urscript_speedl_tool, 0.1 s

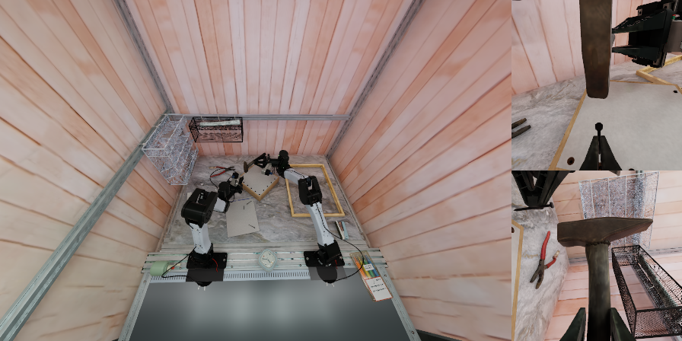R 9 707 653, -100 -3 1, 3 -99 11, 21. L -81 764 556, 51 12 85, 86 1 -51, 1. Camera 878, 1 77 63, 100 -1 0

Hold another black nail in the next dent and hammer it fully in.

speedl(in_tool([0.021, 0.009, 0.010, 0.00, 0.00, 0.00]), a=5) # right
rq_move(255) # right
speedl(in_tool([-0.030, 0.000, 0.004, 0.00, -0.04, 0.00]), a=5) # left
rq_move(255) # left
